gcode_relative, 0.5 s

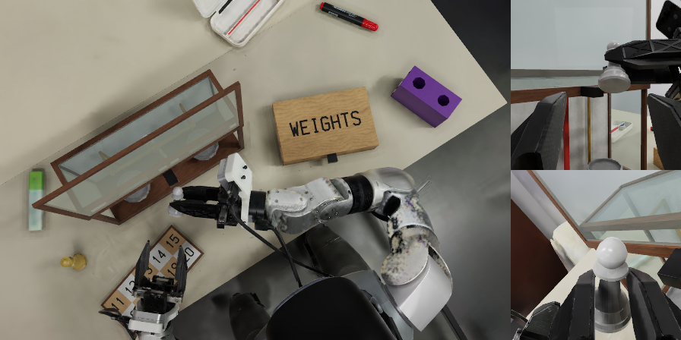R 285 76 219, 62 78 -2, 64 -52 -56, 16. L 236 137 192, 67 -60 44, -66 -75 -3, 45. Camera 151 26 952, 15 -10 -98, -54 -84 0

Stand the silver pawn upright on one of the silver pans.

T1 G91 G1 X8.2 Y33.6 Z-23.2 A-8.5 B-4.7 C-9.4 S8.9
T2 G91 G1 X-9.5 Y47.4 Z-29.4 A6.6 B10.1 C9.0 S45.9
